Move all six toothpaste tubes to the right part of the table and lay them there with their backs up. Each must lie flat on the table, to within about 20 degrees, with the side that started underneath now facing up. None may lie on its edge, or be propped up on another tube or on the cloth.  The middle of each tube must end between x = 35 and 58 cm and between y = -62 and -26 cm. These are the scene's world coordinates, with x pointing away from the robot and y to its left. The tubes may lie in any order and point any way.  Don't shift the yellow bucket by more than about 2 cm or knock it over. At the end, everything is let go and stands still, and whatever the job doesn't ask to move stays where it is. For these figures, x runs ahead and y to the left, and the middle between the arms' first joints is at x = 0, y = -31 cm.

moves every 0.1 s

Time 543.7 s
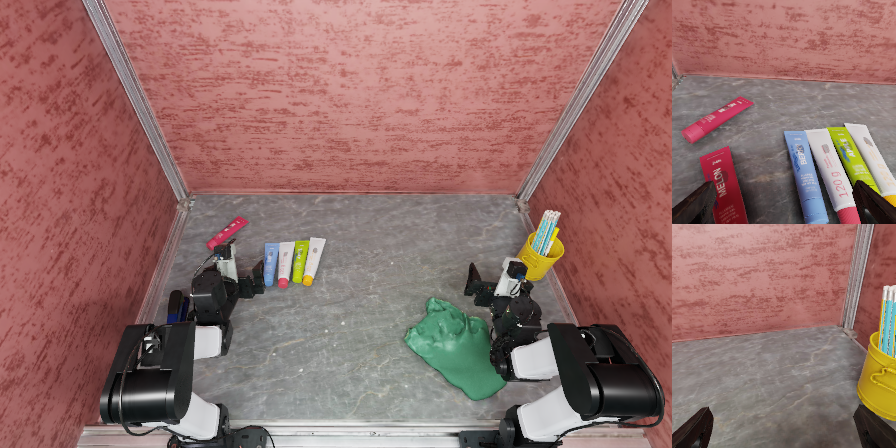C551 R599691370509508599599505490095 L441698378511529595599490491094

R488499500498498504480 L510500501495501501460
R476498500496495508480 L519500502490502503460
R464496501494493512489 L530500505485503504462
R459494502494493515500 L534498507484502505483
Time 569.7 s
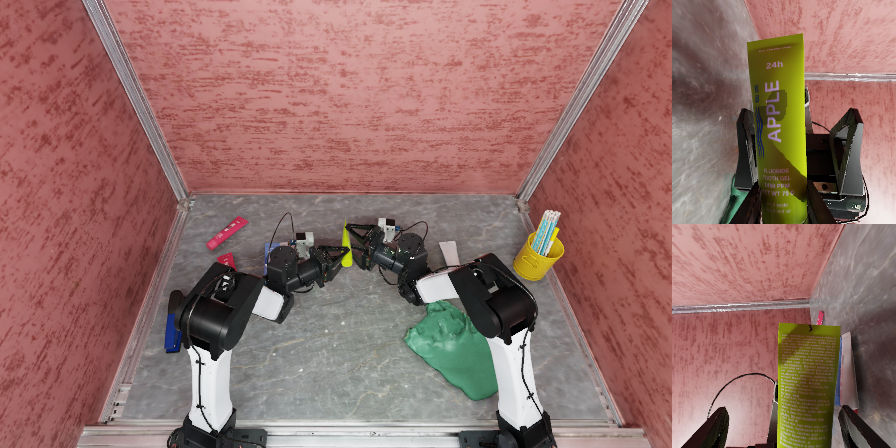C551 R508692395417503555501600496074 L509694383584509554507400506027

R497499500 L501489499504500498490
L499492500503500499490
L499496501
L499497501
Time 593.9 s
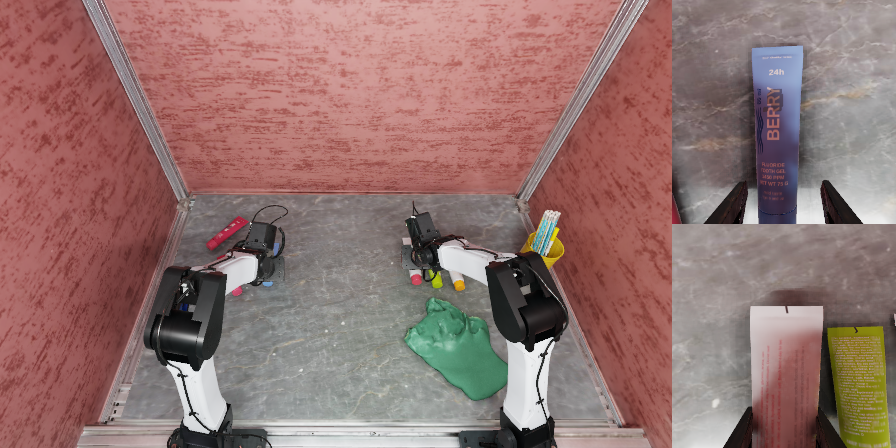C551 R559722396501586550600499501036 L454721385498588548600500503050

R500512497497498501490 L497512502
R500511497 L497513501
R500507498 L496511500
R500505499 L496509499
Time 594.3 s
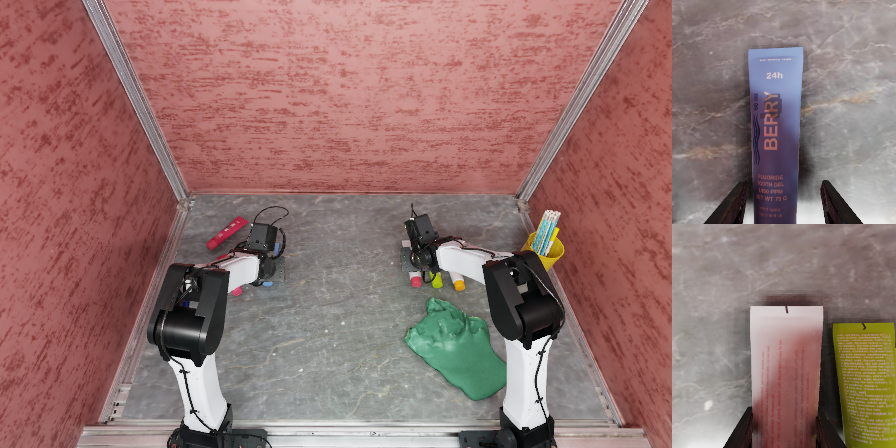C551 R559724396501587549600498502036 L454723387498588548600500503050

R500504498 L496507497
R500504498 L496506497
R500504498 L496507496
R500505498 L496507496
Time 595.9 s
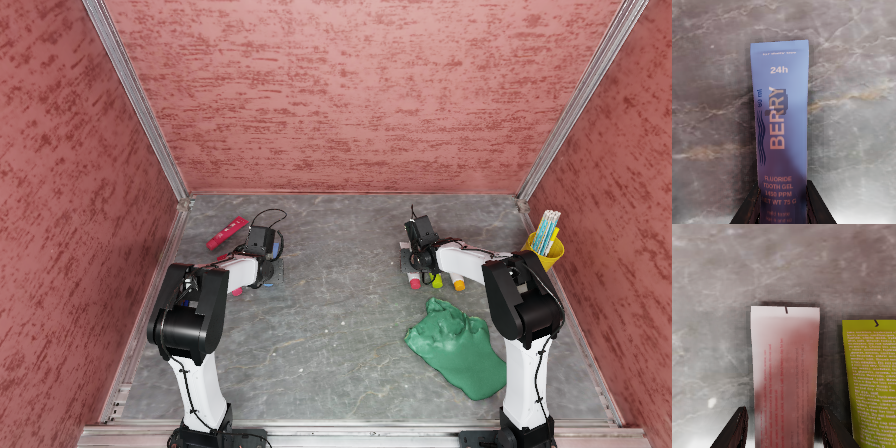C551 R558725396498588548600500503048 L453725386499587548600500503027

L500500500500500500474
R500478504505501501500 L500483503504500500490
R498457507509500503500 L501467507509499499490
R494448504509500508527 L504457506508500494490
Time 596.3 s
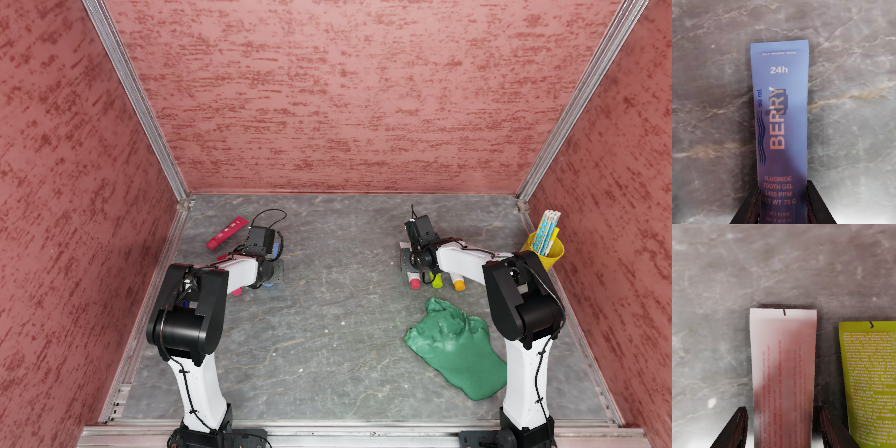C551 R558723396498587550600500503054 L453724386499587549600500503027

R490440500508500513527 L508449506508500489490
R482446495505501520514 L514447505507500481490
R476457489502500526500 L519449505506499476490
R470468486499500530500 L525452504505499471490
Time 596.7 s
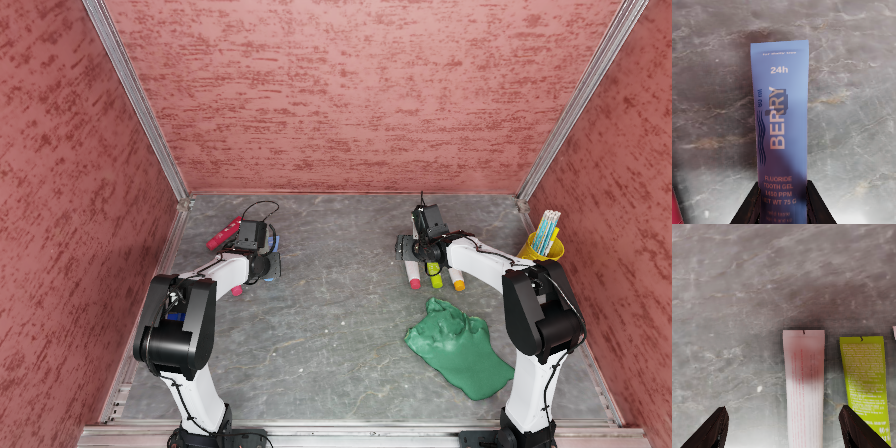C551 R554709396486582555599516502074 L455715385511585551599485503027

R467473484498500532500 L530452503505500469490
R462471487499500533500 L534453502505500468490
R460468489501500534500 L536453502505500468490
R457466491502500535500 L537454501505500467490
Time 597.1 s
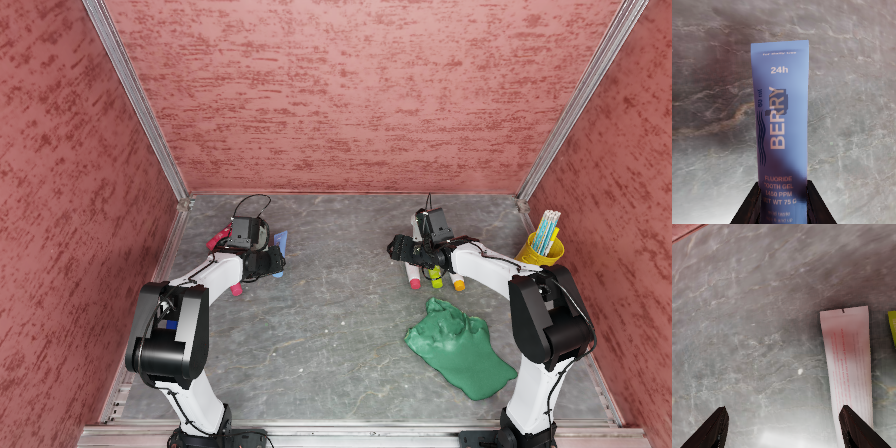C551 R546707392466578553591541498074 L464708384533579551591459504027

R456465492503499535500 L537456501505500467490
R452465493503499535500 L537458500505500466490
R450464494504498536500 L538459500505500466490
R450463496504498536500 L539458501506501466490
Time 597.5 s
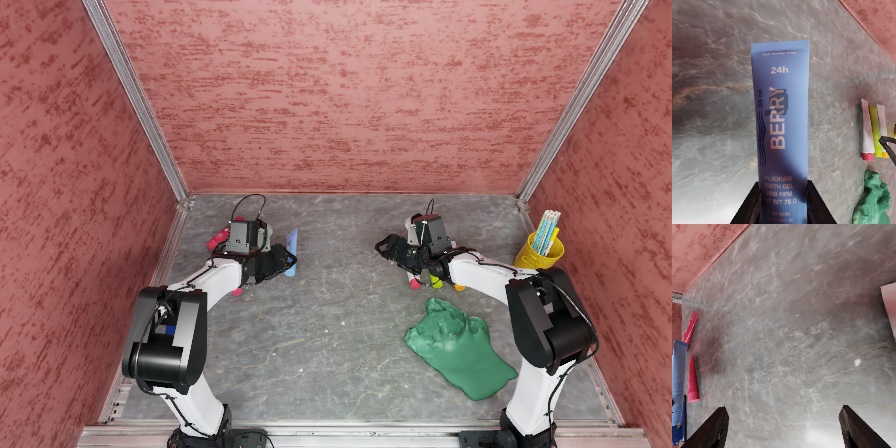C551 R535705390447565553575566495074 L472704382553568550576435508027

R451463497505498536500 L541456502507501466490
R452465499505498536500 L542454503509501466490
R452470499504498535500 L544453503509502466490
R453476500502498535500 L545454504510502466490
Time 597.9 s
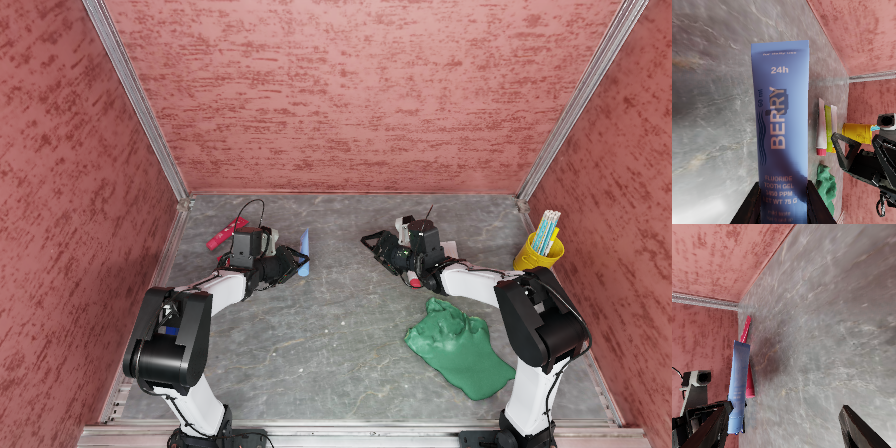C551 R522699390430545556552586496074 L482701380568551552554417511027

R454479500502498534500 L544455505510502466490
R456477502502498535500 L543463507509502466490
R458475503503498534500 L541470507507502467490
R470474502504497527500 L530470507508502474490
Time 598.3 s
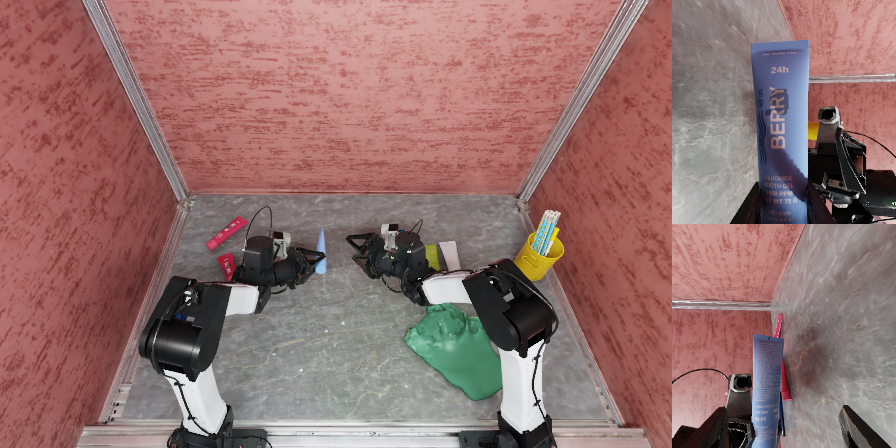C551 R510701391422526557526596492074 L493699381579531553529405511027

R474471505505497521500 L520467506509502479490
R476466508506498517500 L512464506511502483490
R475467509507498515500 L510468504510502486490
R476476505505497512500 L509477501508502489490
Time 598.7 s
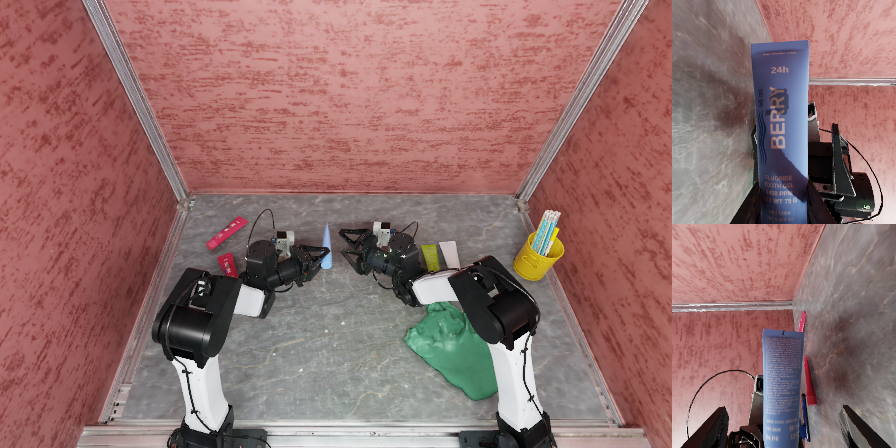C551 R504696394419513556512599494074 L496696383582518555516402508027

R481485503504498509500 L509480500506502491490
R485487503503499508500 L509482499506502492490
R486486504504499507500 L509482499506503493490
R486485504504499507500 L508483499506503493490
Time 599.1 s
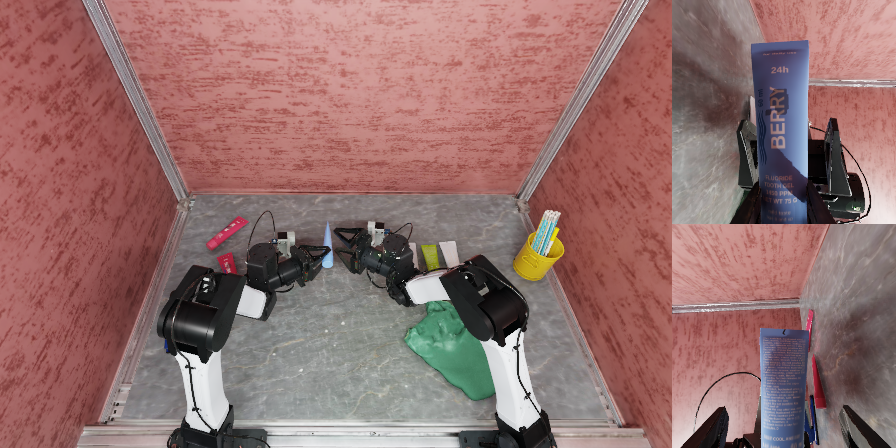C551 R501696395418509556507600494074 L497695383582513556511401508027

R486485504504499507500 L508485499506503493490
R488486502504499506500 L508485499506502494490
R491487500503499505500 L507484498506502495490
R493488499503499504500 L507483498506502496490
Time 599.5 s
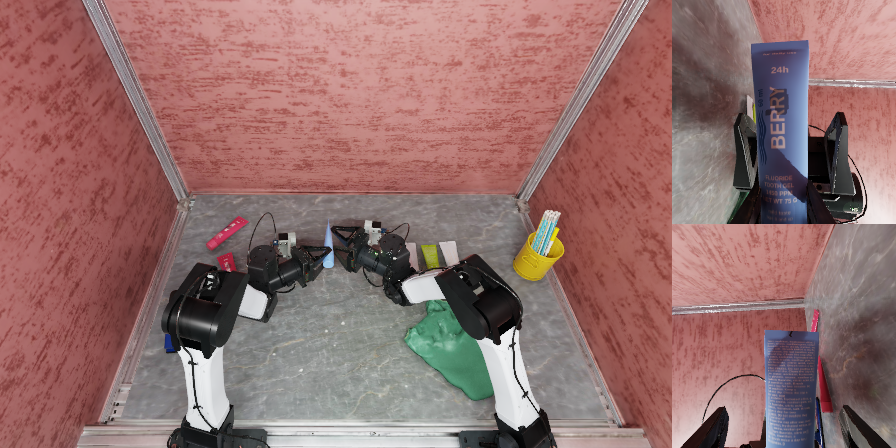C551 R499696396418507556504600494074 L497695384583510555507401507027

R494487499504499503500 L506483499506502497490
R494488499504499503500 L506485499505502497490
R494488499504499503500 L505487499505502498490
R494490499503499502500 L504489499504502498490
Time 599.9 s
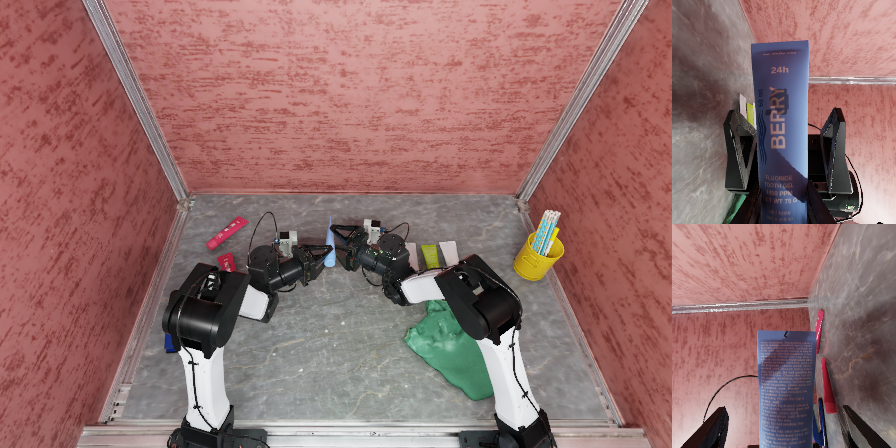C551 R498694396417504556502600496074 L498693383583507555506400504027

R496494499 L502492500
R499498500 L501494501
L501497501
L500498502
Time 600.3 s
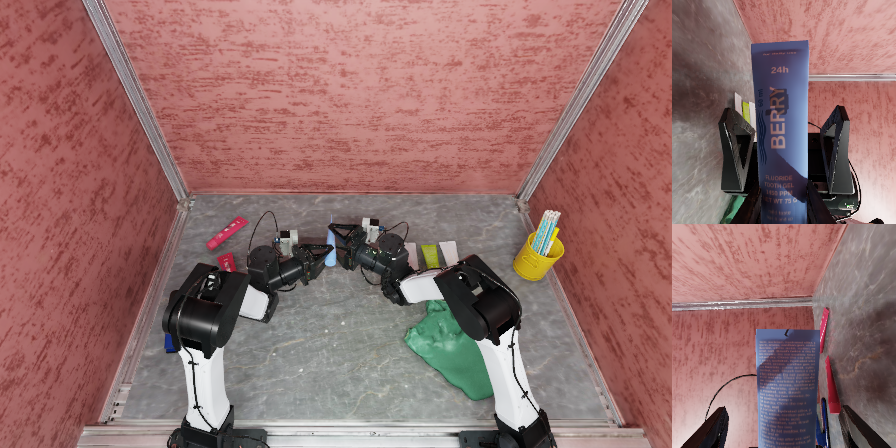C551 R497693396417503556501600497074 L499692383584505554505400503027

L500498502
L500498502
hold
hold
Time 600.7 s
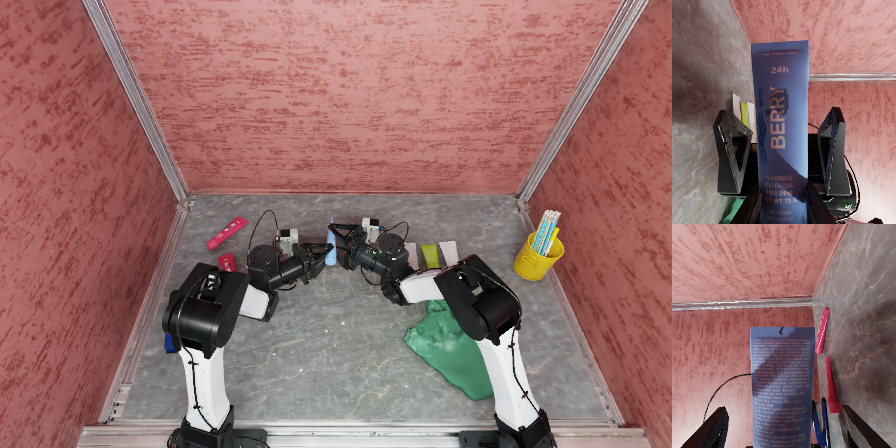C551 R497693396417503556501600497074 L499691383584505554504400502027

hold
hold
R501500501500500500460
R501500501500500500460
R500500500500500500460
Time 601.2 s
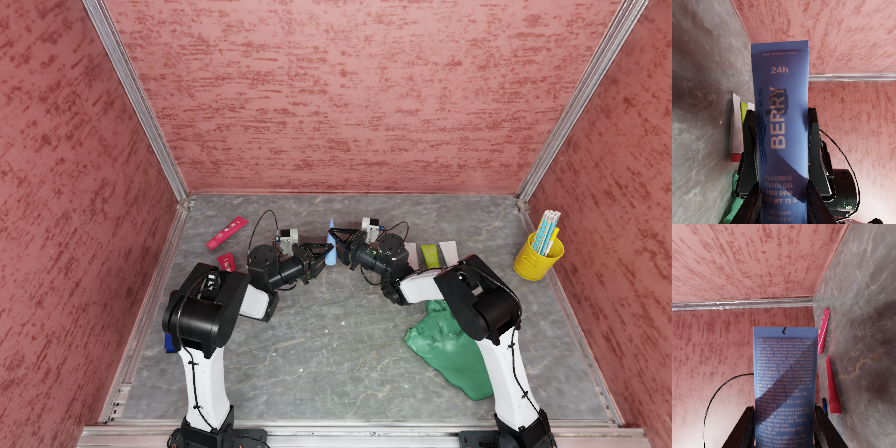C551 R497692396417502556501600498036 L499691383584505554504400502027

R500501500500500500463
R500501500500500500465
R501501500500500500466
R500501500500500500466
L500500500500499501525
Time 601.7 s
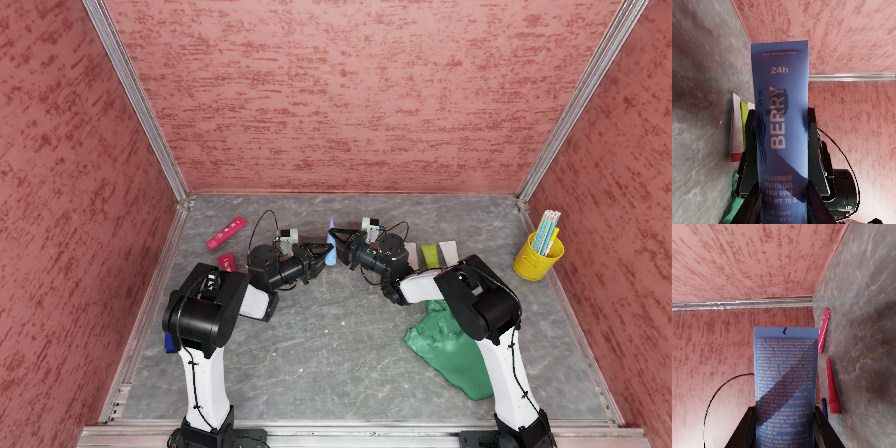C551 R497692396417502556501600498034 L499691383584505554504400503028

L500500500500500501525
L500500500500500501522
hold
R500497499
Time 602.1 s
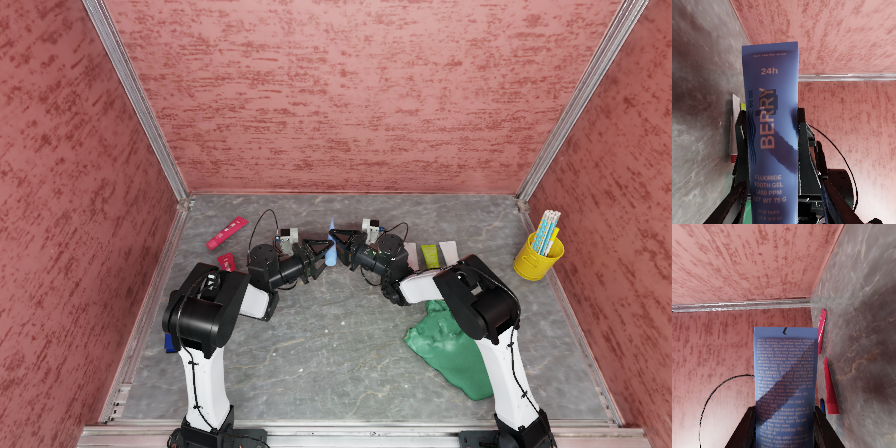C551 R497694396418503556502600497034 L499691384584505554505400502050

R500496499
R500496499
R507497496501499495490 L490502495498499505500
R513498494501499490490 L480502491497497509500
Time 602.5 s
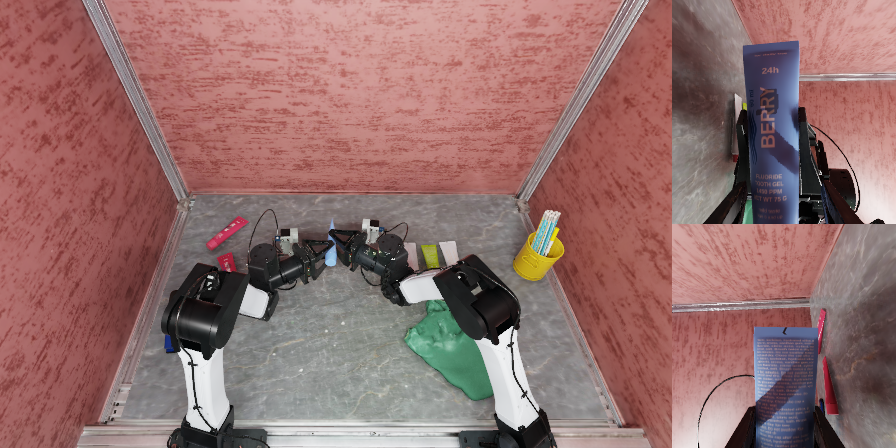C551 R497694395417504556503600496034 L499691383584507554507400503050

R522500493501499483490 L469504487495496516500
R529499493501500477490 L460507488494494522500
R534501497501500473490 L456514490492494526500
R534502497502500471490 L457528488488494528500
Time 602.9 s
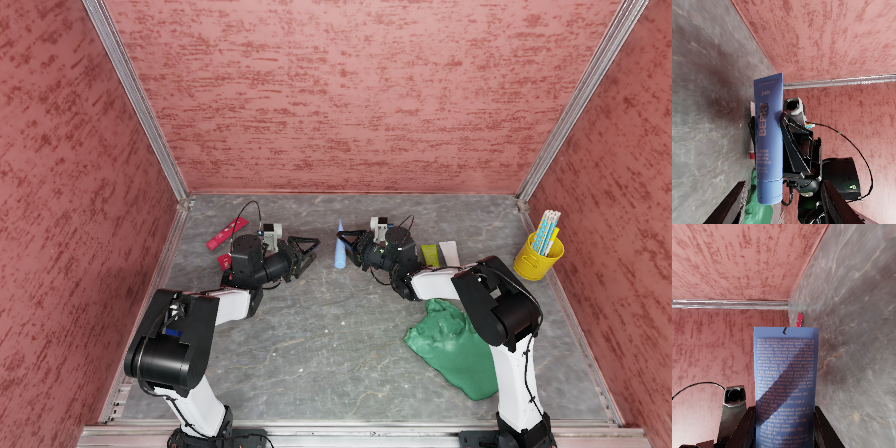C551 R505695395420521556523597496034 L488686380578522558525403502050

R533506496501499470490 L456537489485494530500
R532510495501498469490 L455537490485493530500
R533511498500499468490 L454533490486493530500
R533507501501499469490 L454530490487493530500
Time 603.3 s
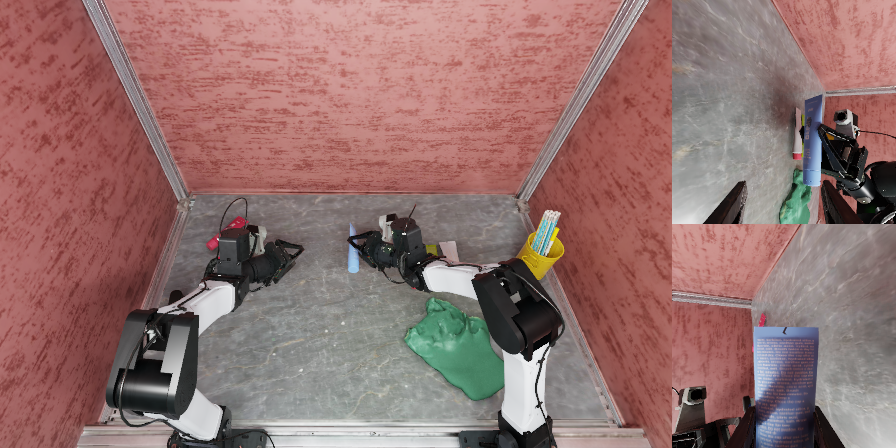C551 R513700394428544554549587495034 L476692379565547560550414513050

R534502503503500469490 L453529490487493530500
R535500504503500469490 L451528490487493530500
R536500504503500469490 L450527490488493531500
R537501504503500469490 L450525490488492531500
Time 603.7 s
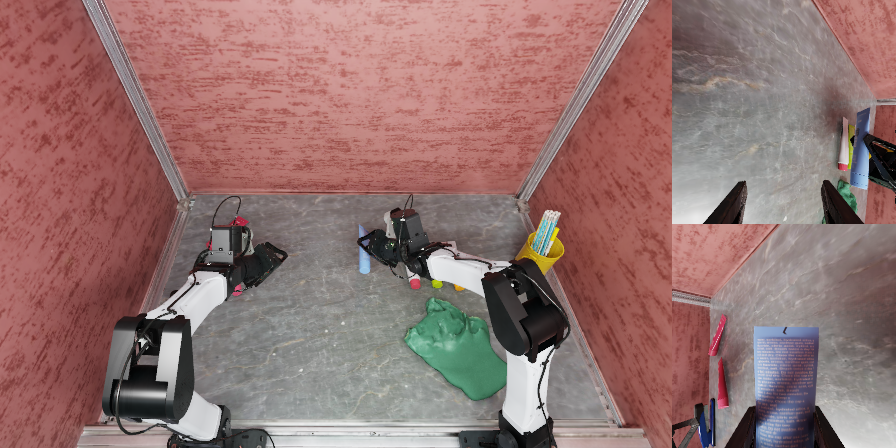C551 R521703396442562554572570497034 L463697377545567558570433524051

R538502504502500469490 L450523490489492531500
R538503504502500469490 L449522491489492530500
R537504505502500468490 L447523492490492530500
R537509505501500468490 L447523493489492530500
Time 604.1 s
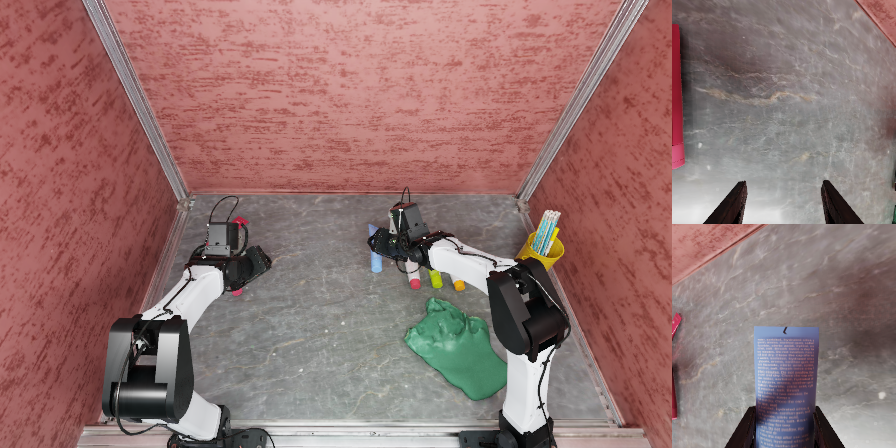C551 R530704398461573555588548499034 L451701376522580556584455531051

R529510502500500476490 L460521494491493523500
R527516501498501477490 L463522495490493521500
R526520499497501478490 L466523495491493519500
R524518501498501478490 L466522496491493519500
